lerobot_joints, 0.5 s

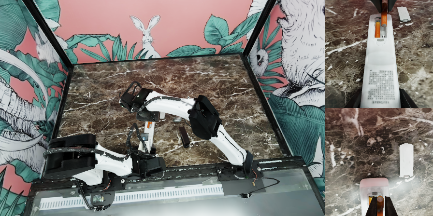R joints 59 136 120 -70 19 69, 288 74 52, 29 -13 -95, -19 -98 8, 9. L joints -84 86 20 -5 -52 -65, 151 103 13, 79 -13 -59, -17 -99 -1, 48. Camera -155 38 853, 52 -3 -85, -8 -100 -2
{"right_j1.pos": 59.1, "right_j2.pos": 136.4, "right_j3.pos": 119.6, "right_j4.pos": -70.5, "right_j5.pos": 18.9, "right_j6.pos": 69.2, "right_grip.pos": 10, "left_j1.pos": -84.0, "left_j2.pos": 85.6, "left_j3.pos": 19.9, "left_j4.pos": -4.5, "left_j5.pos": -52.4, "left_j6.pos": -64.8, "left_grip.pos": 52}

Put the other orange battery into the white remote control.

{"right_j1.pos": 59.4, "right_j2.pos": 136.8, "right_j3.pos": 118.4, "right_j4.pos": -69.0, "right_j5.pos": 18.3, "right_j6.pos": 68.4, "right_grip.pos": 0, "left_j1.pos": -83.2, "left_j2.pos": 85.0, "left_j3.pos": 19.7, "left_j4.pos": -4.6, "left_j5.pos": -51.9, "left_j6.pos": -64.3, "left_grip.pos": 5}
